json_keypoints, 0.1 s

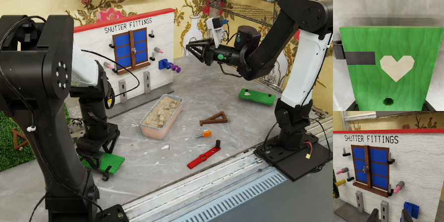R 376 -191 220, 77 63 10, 63 -77 -1, 25. L 193 201 29, -2 1 -100, 66 -75 -2, 62. Camera -355 291 545, 73 -39 -56, -47 -88 0
{"right": {"points": [283.2, -266.8, 207.6, 361.1, -173.5, 219.8, 389.9, -208.7, 219.6]}, "left": {"points": [194.4, 200.0, 149.4, 219.5, 170.4, 28.7, 165.6, 231.7, 30.1]}}

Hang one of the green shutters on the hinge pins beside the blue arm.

{"right": {"points": [283.2, -266.9, 207.7, 361.6, -174.0, 219.9, 389.9, -208.7, 219.7]}, "left": {"points": [194.0, 198.2, 163.1, 206.3, 184.2, 42.9, 180.0, 214.6, 43.4]}}
